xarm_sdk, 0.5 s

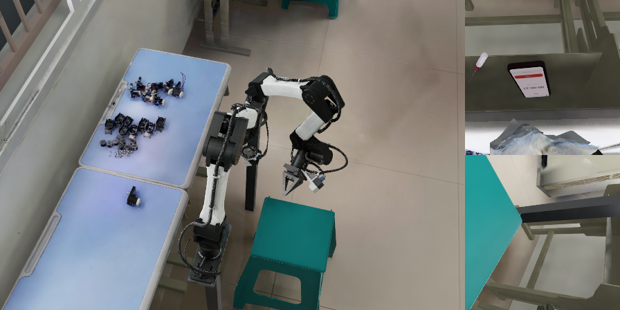R -177 -46 13, 25 88 -40, 33 31 89, 0. L 66 -38 182, 57 1 -82, 1 100 2, 52. Camera -240 968 1605, 15 -57 -81, -97 -25 0
right.set_servo_cartesian([-176.9, -45.9, 12.7, 114.4, -12.5, 158.6])
right.set_gripper_position(0)
left.set_servo_cartesian([65.9, -38.1, 181.6, 178.8, 34.4, 178.7])
left.set_gripper_position(473)

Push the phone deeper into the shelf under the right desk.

right.set_servo_cartesian([-245.0, -61.6, 18.6, 117.3, -18.0, 166.9])
left.set_servo_cartesian([47.2, -39.1, 138.2, 183.5, 46.0, 179.8])
left.set_gripper_position(446)
